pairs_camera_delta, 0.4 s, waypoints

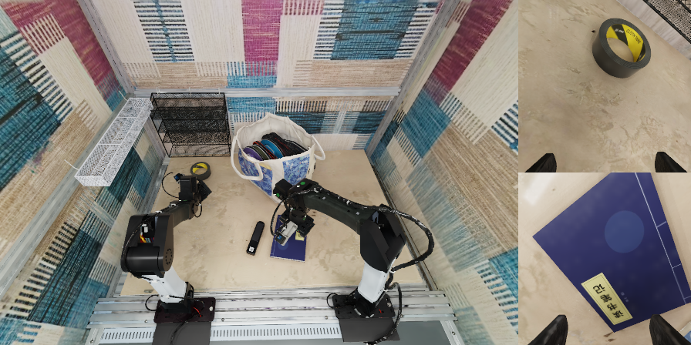R 141 221 848, 5 67 74, -75 -47 47, 67. L -274 86 979, -10 -15 98, 78 -62 -2, 78. Camera 879, 0 -65 -76

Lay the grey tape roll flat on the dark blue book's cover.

R: position x=+73 y=-6 z=-13 rotation rx=+1.5 ry=+6.9 rz=+9.8 grip=+1 | L: position x=-5 y=-8 z=+13 rotation rx=-7.5 ry=-1.3 rz=-13.3 grip=-6
